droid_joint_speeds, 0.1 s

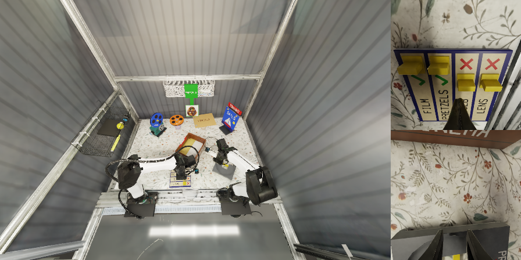R joints 15 75 40 -36 -7 -46, 250 -213 66, 28 22 -94, 86 -49 14, 30. L joints -64 100 64 -55 0 25, 131 40 50, -1 2 -100, -100 -2 1, 0. Camera -135 -67 901, 63 1 -78, -2 -100 -2

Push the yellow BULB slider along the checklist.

[0.00, 0.00, 0.00, 0.00, 0.00, 0.00, 0.68, -0.02, 0.09, -0.18, 0.25, 0.01, -0.03, 1.00]
